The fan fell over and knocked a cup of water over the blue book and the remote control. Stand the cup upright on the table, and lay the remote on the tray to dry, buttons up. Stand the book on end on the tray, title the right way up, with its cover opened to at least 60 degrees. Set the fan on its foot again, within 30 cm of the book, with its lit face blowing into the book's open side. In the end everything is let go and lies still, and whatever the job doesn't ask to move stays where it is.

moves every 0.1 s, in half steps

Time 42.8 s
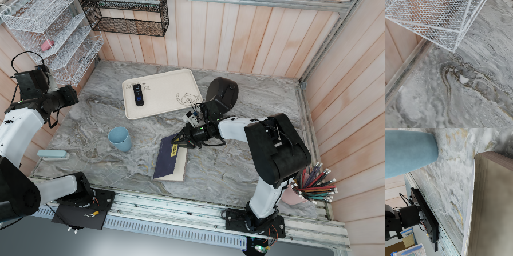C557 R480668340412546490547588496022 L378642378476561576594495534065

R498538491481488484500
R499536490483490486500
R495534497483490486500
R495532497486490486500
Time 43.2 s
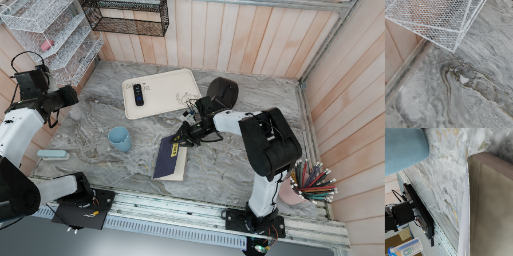C557 R479670341415550484551586495022 L378642378476561576594495534065

R496532498486490486500
R496532498486490486500
R499532496488492489500
R502530490488496492500
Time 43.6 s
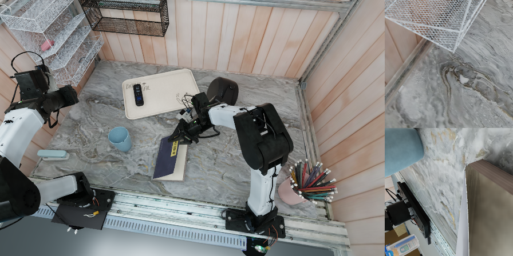C557 R477671343418553479555583495022 L378642378476561576594495534065

R504528486489498493500
R505526488489498493500
R504524489490498495500
R502524490490500495500
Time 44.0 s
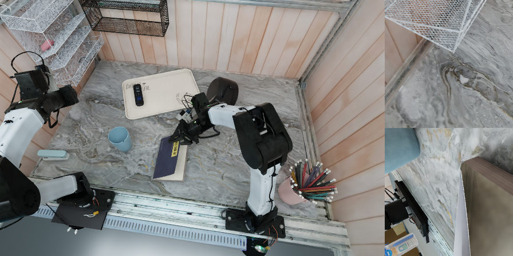C557 R478672342419554478556583494022 L378642378476561576594495534065

R502522490492500496500
R502514493495500497478
R502508496496500498478
R502504496497500500491
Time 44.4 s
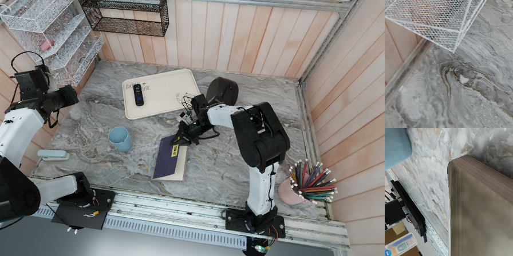C557 R478673342419554477557582493006 L378642378476561576594495534065

R500504497498500501495
R500502497498500501495
R500502497498500501495
R502504496
R500504497
R500502497
R502502496
R502502496
R502502496
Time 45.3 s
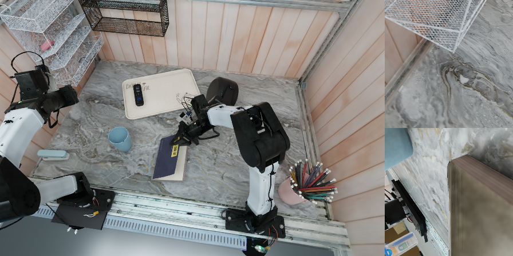C557 R478674342419554477556582493006 L378642378476561576594495534065

hold
R504488499
R506476498
R512452498500500500495
R516426497500500503495
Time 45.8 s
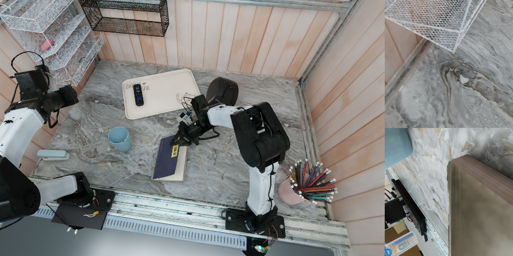C557 R478673341419554476557582492006 L378642378476561576594495534065

R523398496501500507495
R523370499503500513495
R524344503505502522495
R524332503506502529495
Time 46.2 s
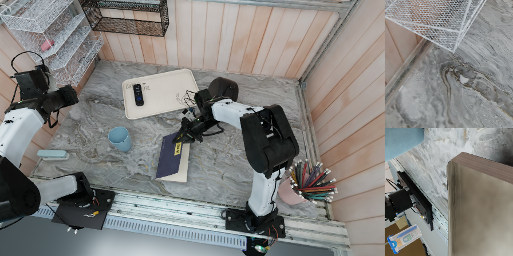C557 R482663340420554475558581492006 L378642378476561576594495534065

R517326504508502535495
R505356503509498532495
R498350504513498534495
R493352514521500532495
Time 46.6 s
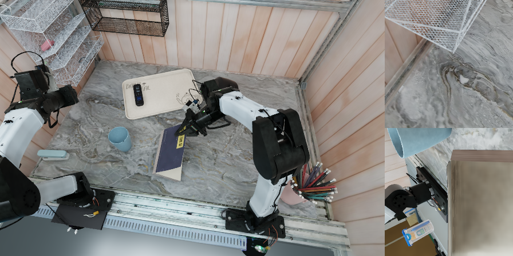C557 R484652341417551477554584492006 L378642378476561576594495534065

R492340522530504530495
R491356521527504529495
R487358534536510524495
R485362544541516520495
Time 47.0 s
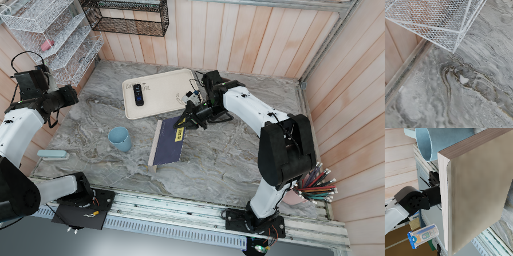C557 R484642343415550483551586497006 L378642379476561576594495534065

R481356558550522516495
R483366551545518517495
R480358556550518516495
R475354558551520514495
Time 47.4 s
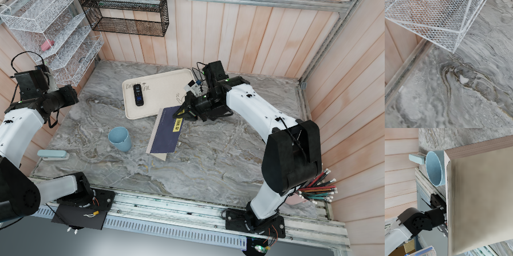C557 R483636350416554498554584501006 L378642379476561576594495534065

R476366546547516515495
R477356553554520514495
R479350559557524512495
R481354552554520514495
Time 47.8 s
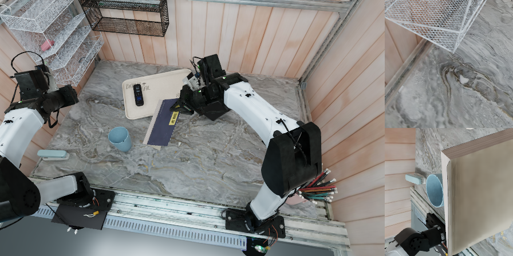C557 R481632355419558510559581503006 L378642379476561576594495534065

R485360541550512518495
R486354548552516519495
R487360540548512517495
R486358536548510520495
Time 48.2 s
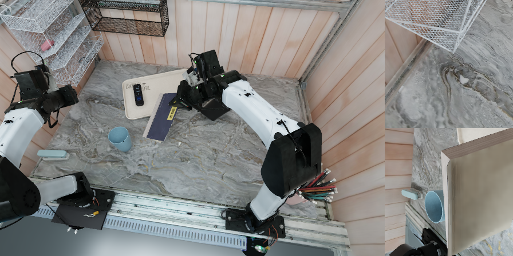C557 R480630359422560518562578505006 L378642379476561576594495534065

R482352547554514517495
R484360543550512518495
R485360539549510521495
R483352551555516519495
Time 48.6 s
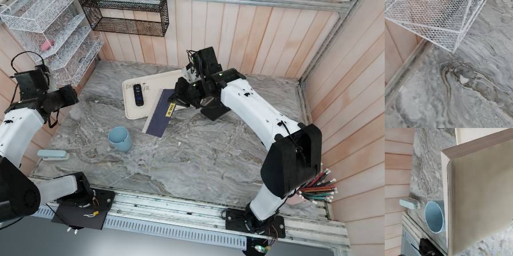C557 R479628361425561525564576506006 L378642379476561576594495534065

R485358547552514519495
R484358543551510520495
R485360539546506524495
R483356554554514520495
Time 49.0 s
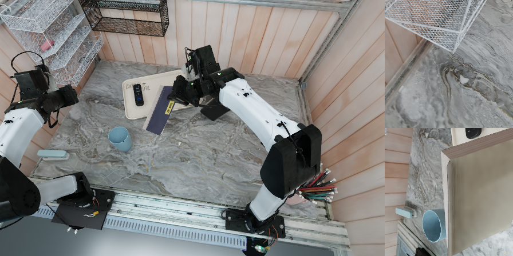C557 R479627363428562530567574506006 L378642379476561576594495534065

R483358551552514519495
R482360547551512520495
R481356561555518519495
R482362557552516519495
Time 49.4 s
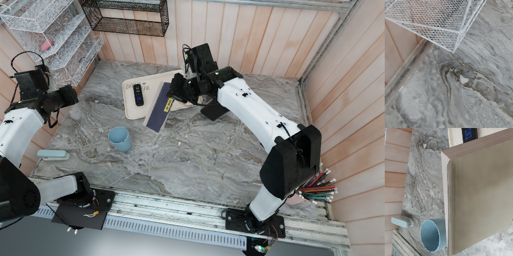C557 R478626365432563536570571508006 L378642379476561576594495534065

R483364554551512520495
R485364547546508524495
R482362560552516519495
R481362558552516519495
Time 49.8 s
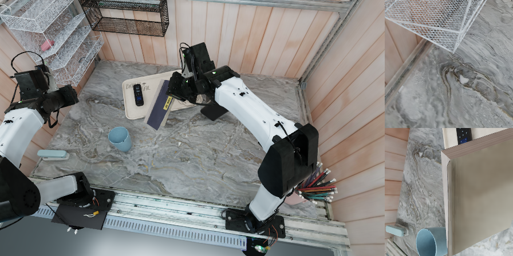C557 R477626367435564541572568508006 L378642379476561576594495534065

R483362554552514521495
R486360546548510525495
R489360543546508527495
R490360540545506525495
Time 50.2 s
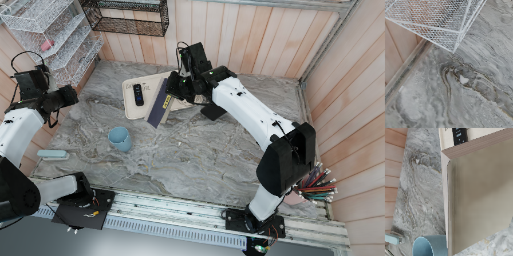C557 R477625369437564544574567508006 L378642379476561576594495534065

R488362539543506526495
R483362554551516520495
R480382566554524512495
R478406573554532502495
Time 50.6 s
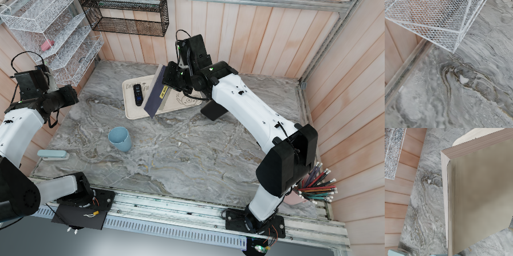C557 R475615373439556556573567513006 L378642379476561576594495534065

R481436579549538496495
R481460586545540491495
R488480591542544488495
R492484590541546486495
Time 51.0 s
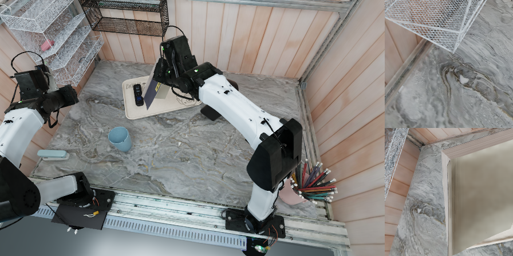C557 R471617381453554570581558510006 L378642379476561576594495534065

R494478589542548485495
R495470588545548485495
R497466586547550484495
R500470584545550483495
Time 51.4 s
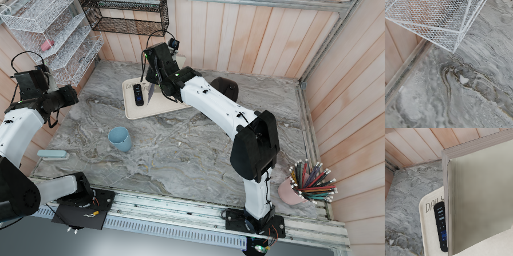C557 R467622390472550582588547501006 L378642379476561576594495534065

R506478581543552482495
R509486579539552481495
R513490571536552480495
R515490561531548481495
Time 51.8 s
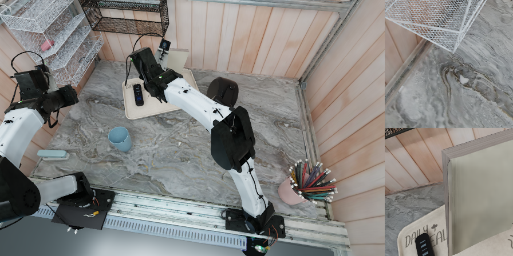C557 R464627400492543590592537490006 L378642379476561576594495534065

R519486547529544481495
R523476530524534488495
R525478523521532488495
R527482519517530486495
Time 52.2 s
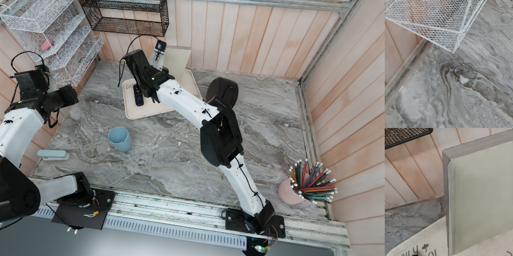C557 R464628405504537593592534483006 L378642379476561576594495534065

R522486520517530486495
R520498517513528484495
R520506514510526484495
R520508512509526482495
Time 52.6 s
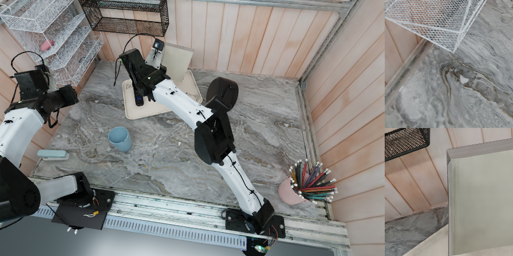C557 R463628408511534594592533478006 L378642379476561576594495534065

R522506510509524482495
R524500506508522485495
R524496501507518486495
R526494499508516488495
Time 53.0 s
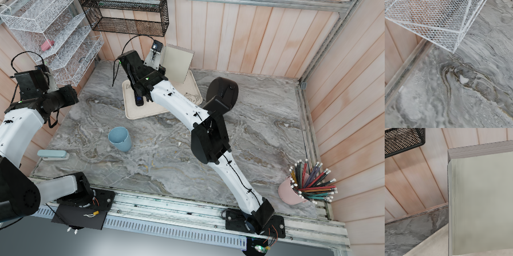C557 R463630409515533593592531475006 L378642379476561576594495534065

R523492499508516488495
R523492499507516489495
R523490499508516491495
R520492499508514491495
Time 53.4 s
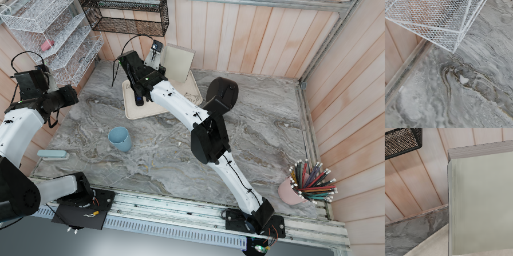C557 R464629409517532593592529473006 L378642379476561576594495534065

R517494501506512492495
R511498501503510495495
R507504499502506496495
R503506500
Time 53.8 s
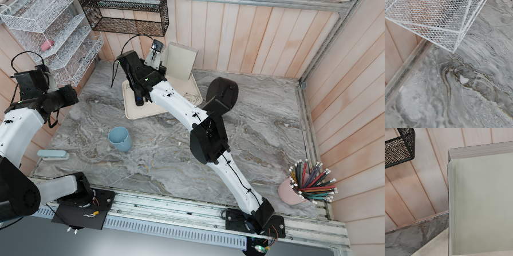C557 R466628409523528593591527469006 L378642379476561576594495534065

R500504497
hold
hold
hold
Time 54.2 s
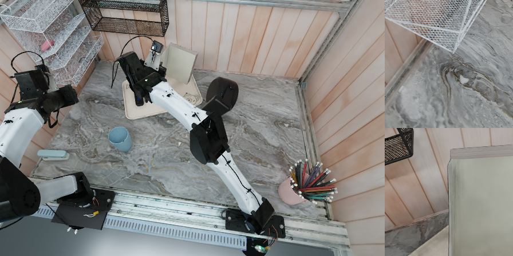C557 R466629409523528593591526469006 L378642379476561576594495534065

hold
R500494500
R500492500
R500492500
R500506500
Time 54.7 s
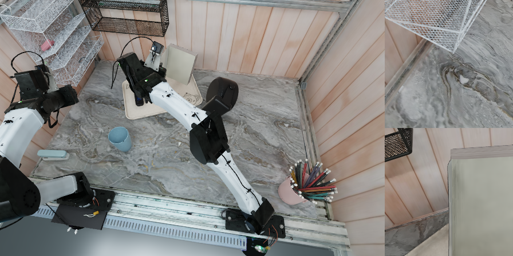C557 R466630409523529593592526469006 L378642379476561576594495534065

R500518500498498504495
R500538500
R500538500498498504495
R496526501501498507495
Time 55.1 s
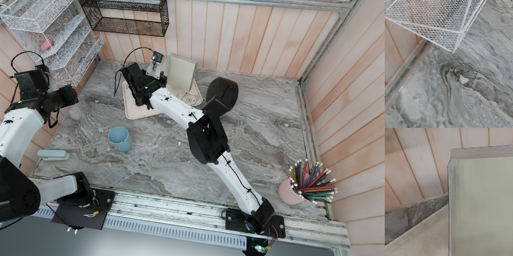C557 R466642409525532591593520468006 L378642379476561576594495534065

R493512504504498507495
R490504506506498508495
R487516506504498505495
R485524504502498499495
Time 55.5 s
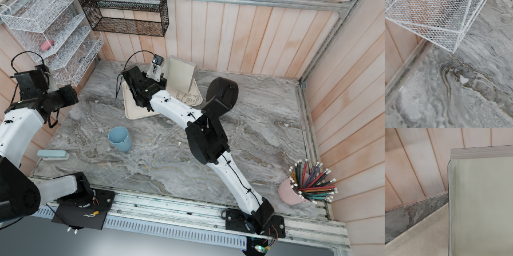C557 R465644409524531592592523469006 L378642379476561576594495534065

R484532503499498496495
R481540503497498490495
R479550502497498487495
R479548502499500483495
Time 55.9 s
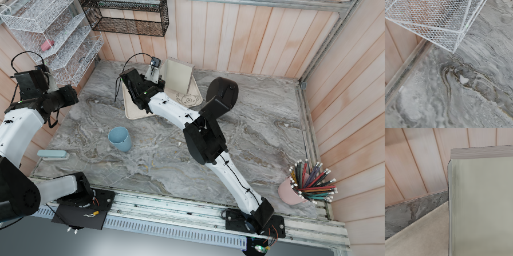C557 R462648409523531592593520470006 L378642379476561576594495534065

R480538501500502482495
R483524501504504483495
R486514502506504485495
R490516501504504486495
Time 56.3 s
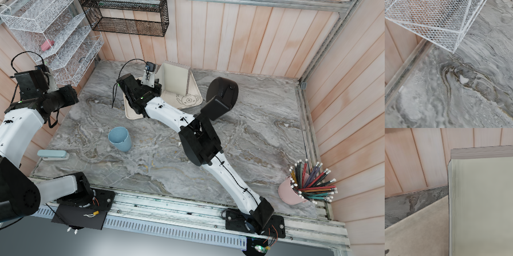C557 R459652409524529593595513471006 L378642379476561576594495534065

R491518502504504486495
R493520504504504486495
R493520504503504485495
R494516502501504489495
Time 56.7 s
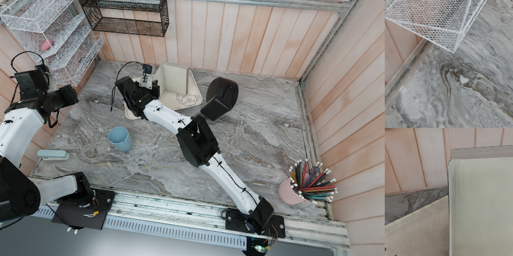C557 R457654409526526593595509471006 L378642379476561576594495534065

R498512501501504492495
R500510500500504494495
R504510499500504494495
R504510502500504494495
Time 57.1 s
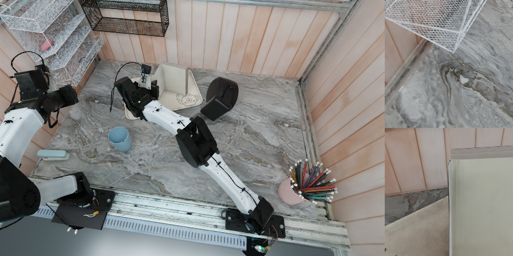C557 R457653409526525593595508471006 L378642379476561576594495534065

R503510500499504496495
R501512502
R502512499499502496540
R503512497497500497540
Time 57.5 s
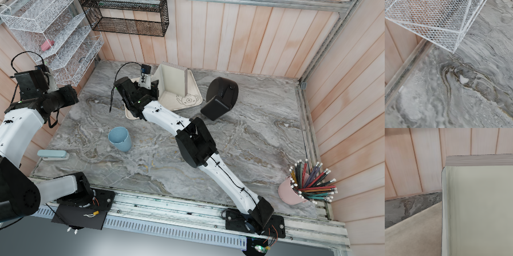C557 R458653409530523593594507468030 L378642379476561576594495534065

R499514498496498498531
R493522498492494499500
R493522498490492498500
R493522498492492499500
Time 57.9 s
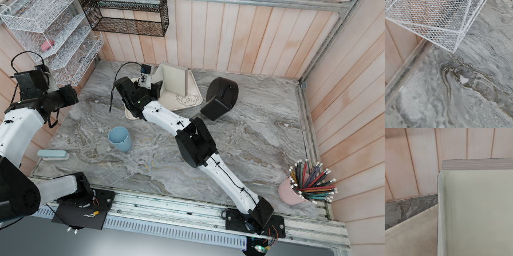C557 R458653409531522592594506467047 L378642379476561576594495534065

R492518499494492500500
R494514500494494500500
R496502501
R497492500
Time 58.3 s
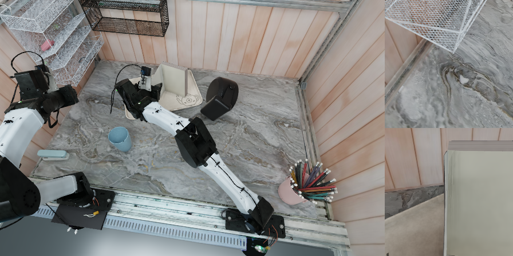C557 R458656409528525592595504470047 L378642379476561576594495534065

R498490501
R501488502
R501488502
R501488502
R501488502
R501488502
R501490502
